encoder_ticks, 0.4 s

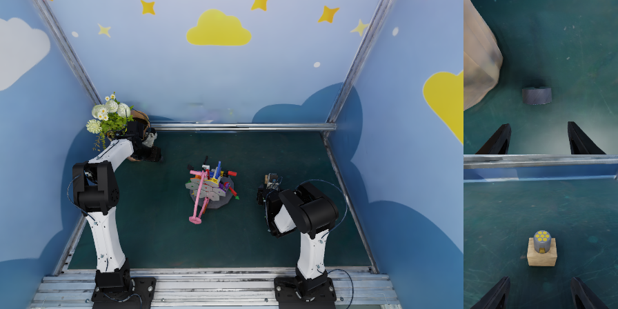R joints 22 111 23 63 25 11, 388 -228 41, 92 -9 -38, -10 -99 0, 60. L joints 2 127 101 -38 6 10, 532 312 79, 45 -8 -89, -15 -99 2, 60. Camera -122 -54 889, 63 0 -77, 0 -100 0
2297,3314,2313,2763,2334,2178,60,2076,3488,3202,1612,2112,2156,60

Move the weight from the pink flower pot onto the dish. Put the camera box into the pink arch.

2297,3313,2311,2771,2335,2177,60,2075,3492,3203,1620,2106,2153,60
